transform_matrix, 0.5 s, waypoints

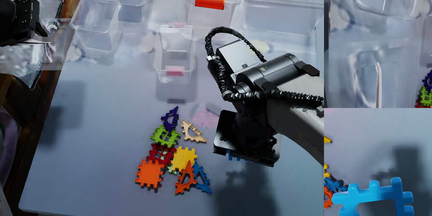R 260 -104 100, 2 0 -100, -24 -97 0, 51. L 463 266 174, 22 -40 -89, -2 -91 41, 5. Camera 22 6 726, 46 5 -88, 3 -100 -4
right matrix: 0.970 -0.241 0.023 0.260 -0.241 -0.970 -0.001 -0.104 0.022 -0.005 -1.000 0.100; gripper: 0.051
left matrix: 0.975 -0.020 0.223 0.463 0.074 -0.912 -0.404 0.266 0.212 0.410 -0.887 0.174; gripper: 0.005

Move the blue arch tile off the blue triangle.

right matrix: 0.966 -0.257 0.008 0.262 -0.257 -0.966 -0.008 -0.102 0.010 0.006 -1.000 0.091; gripper: 0.047
left matrix: 0.974 -0.021 0.224 0.463 0.073 -0.912 -0.404 0.266 0.213 0.410 -0.887 0.174; gripper: 0.000
